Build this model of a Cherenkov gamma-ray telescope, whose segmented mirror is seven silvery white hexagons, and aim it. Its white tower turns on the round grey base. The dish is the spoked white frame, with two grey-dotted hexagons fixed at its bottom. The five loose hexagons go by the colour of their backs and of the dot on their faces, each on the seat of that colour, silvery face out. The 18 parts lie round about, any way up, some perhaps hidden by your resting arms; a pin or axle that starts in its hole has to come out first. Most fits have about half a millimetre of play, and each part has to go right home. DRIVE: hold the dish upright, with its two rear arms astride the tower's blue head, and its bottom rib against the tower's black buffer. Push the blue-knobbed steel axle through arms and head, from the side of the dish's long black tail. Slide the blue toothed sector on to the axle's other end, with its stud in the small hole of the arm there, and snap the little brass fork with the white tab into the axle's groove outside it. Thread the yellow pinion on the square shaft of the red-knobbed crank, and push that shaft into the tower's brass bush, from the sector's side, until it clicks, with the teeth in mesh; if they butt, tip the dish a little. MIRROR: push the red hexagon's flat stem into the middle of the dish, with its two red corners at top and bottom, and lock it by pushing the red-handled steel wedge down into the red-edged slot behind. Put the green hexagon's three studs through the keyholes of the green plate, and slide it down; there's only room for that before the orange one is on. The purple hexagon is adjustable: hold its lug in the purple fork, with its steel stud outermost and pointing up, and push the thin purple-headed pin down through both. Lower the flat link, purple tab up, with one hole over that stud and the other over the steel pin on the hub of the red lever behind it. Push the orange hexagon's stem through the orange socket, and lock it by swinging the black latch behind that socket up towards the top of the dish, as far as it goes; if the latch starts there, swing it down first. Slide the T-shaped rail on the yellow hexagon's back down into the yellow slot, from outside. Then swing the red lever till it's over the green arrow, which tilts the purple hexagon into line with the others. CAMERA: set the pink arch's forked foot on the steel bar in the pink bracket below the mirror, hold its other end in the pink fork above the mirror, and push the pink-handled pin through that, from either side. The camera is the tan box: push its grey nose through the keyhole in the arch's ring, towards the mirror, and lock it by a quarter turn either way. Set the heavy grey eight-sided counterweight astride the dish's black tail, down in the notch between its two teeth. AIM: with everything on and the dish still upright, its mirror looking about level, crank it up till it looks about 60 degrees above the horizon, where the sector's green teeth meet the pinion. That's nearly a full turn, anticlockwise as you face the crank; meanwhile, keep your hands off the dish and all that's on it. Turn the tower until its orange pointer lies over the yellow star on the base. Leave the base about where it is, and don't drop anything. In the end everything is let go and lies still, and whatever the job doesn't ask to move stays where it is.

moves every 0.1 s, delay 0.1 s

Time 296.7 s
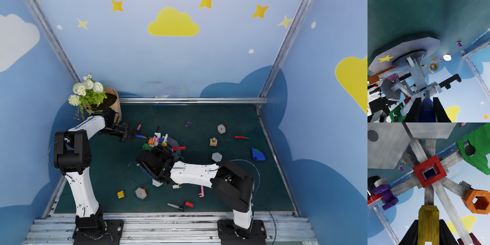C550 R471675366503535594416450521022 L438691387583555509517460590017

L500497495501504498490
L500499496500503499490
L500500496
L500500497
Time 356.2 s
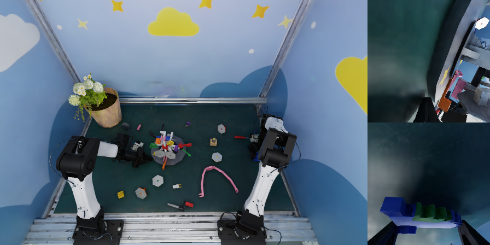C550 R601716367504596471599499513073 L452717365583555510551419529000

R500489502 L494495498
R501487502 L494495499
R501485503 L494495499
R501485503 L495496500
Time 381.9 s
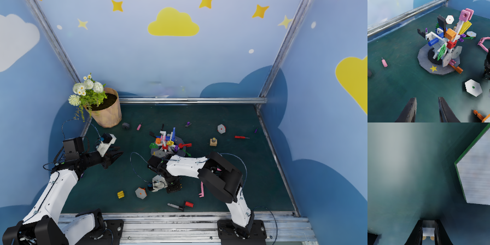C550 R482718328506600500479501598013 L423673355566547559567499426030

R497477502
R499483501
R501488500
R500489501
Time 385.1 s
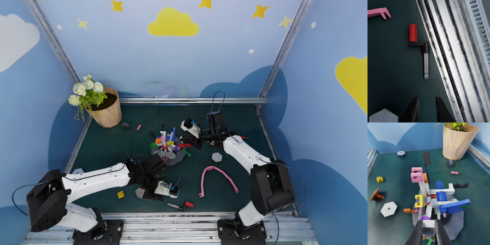C550 R490666370410538522523498597013 L473701309541589480471492405024

R478508529505492522490 L505518500503500505500
R484505518506493515490 L502515500502500504500
R489502511506494511490 L498512500501500505500
R493503505505496507490 L495510500501500505500
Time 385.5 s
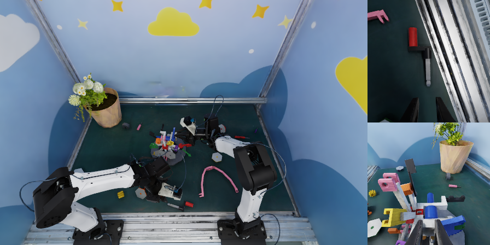C550 R485673379404521519520502598013 L476703309540590482470494405024

R496510502503497505490 L493510499501500505500
R497511500502497503490 L493509499501500505500
R498511499500497502490 L493509498501500505500
R498507499 L493509498500500505500
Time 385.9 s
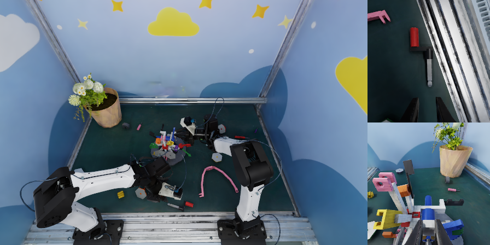C550 R484673380403517519519500598013 L476704310540590483470495405024

R499505499 L494507498500500504500
R499505499 L496504498
R498506499 L497501498
R499505499 L499500499
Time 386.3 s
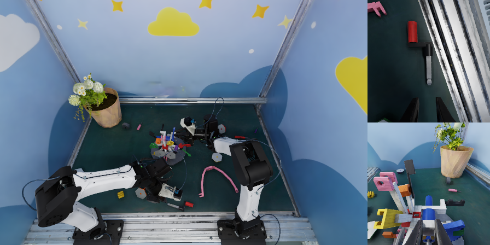C550 R484674380403516517518500598013 L475705309537591483470495405024

R499504499
hold
hold
hold
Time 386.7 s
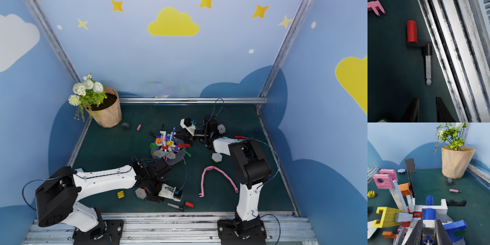C550 R483674380402515516516499599013 L475706309537591483470495405024

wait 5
R501503501500501500490 L504504500500499499500
R502506502500502499490 L508508500501499497500
R501506502 L510514498502499497500
R501503502 L511517496502500497500
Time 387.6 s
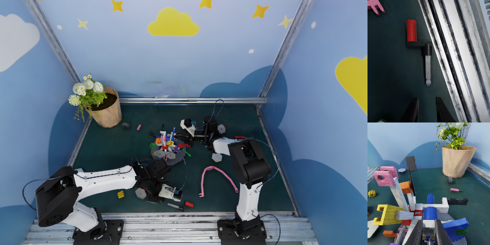C550 R483676379403516516516501599013 L475707308537591483471494405024

R501500503 L512518497
R501499503 L512516500502500498500
R500499503 L511513502502499498500
R500499503 L510511502
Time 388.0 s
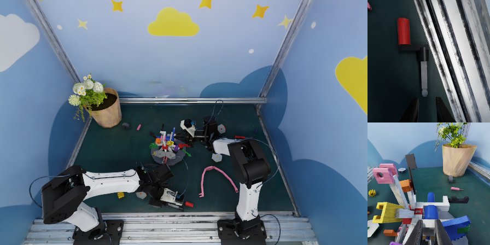C550 R484677379403516516517501599013 L477713307537591483470494405024

R500499503 L508510501
R501499502 L507510500
L506509500
L505509500501501499500
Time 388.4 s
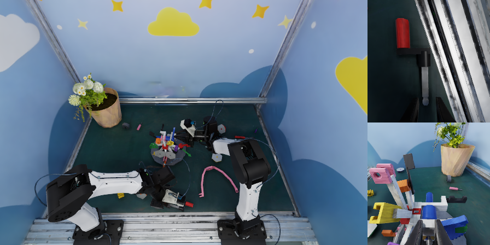C550 R484677380403516517518500598013 L478715306537591483471494405024

L504509500
L504509500501501500500
L503506500
L503504500
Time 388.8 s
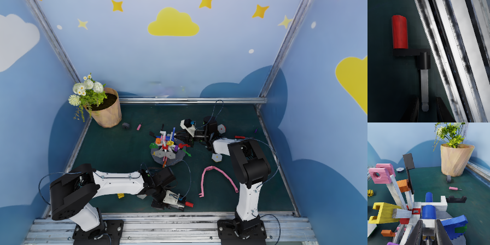C550 R484677380403516518518500598013 L478717306537591483471494405024

L503502501
L503502501
L503502501
L503502501
L502502501
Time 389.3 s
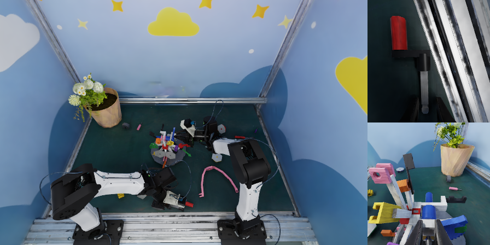C550 R484677380403516518518500598013 L479718306537591483470494405024

hold
hold
hold
hold
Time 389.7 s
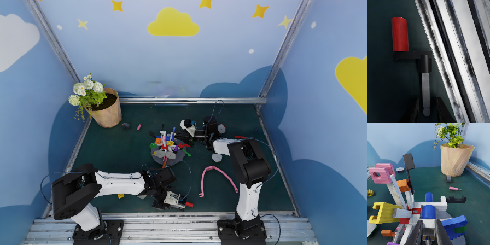C550 R484677380403516518518500598013 L479718306537591484470495405024

R500501500 L500500499500500500477
R500502501500501501490 L499500499500500500477
R499503501 L499500500500500500493
R498505501 L499500500500500500493
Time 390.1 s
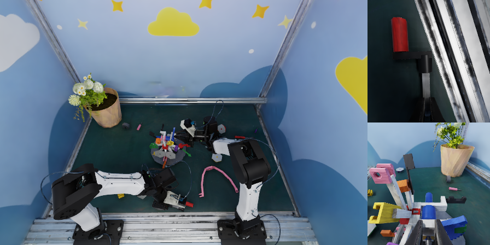C550 R484677380403516518518499598013 L479718306538591484470495405008

R497506502 L499500500500500500493
R497508501
R498509501 L498497499500500501493
R498509501 L497494498
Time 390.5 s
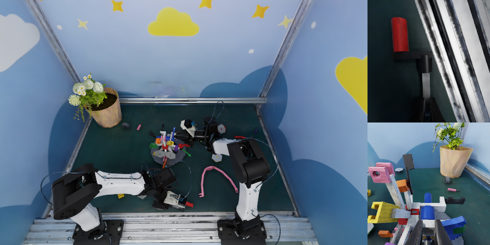C550 R484677380403515519518497598013 L479718306538591484470495405009

R498509501 L497491499
R498508501 L499487499
R499508500 L499485500
R499507500 L502482501
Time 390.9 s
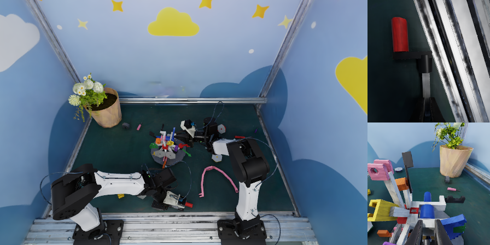C550 R484678381403515519519497598013 L478718306536592483470494405009

R499508500497501499490 L505480502
R499508501497501499490 L508477504501500497493
R499507501497501499490 L509479504501500496493
R499507501497500499490 L508482504501500496493
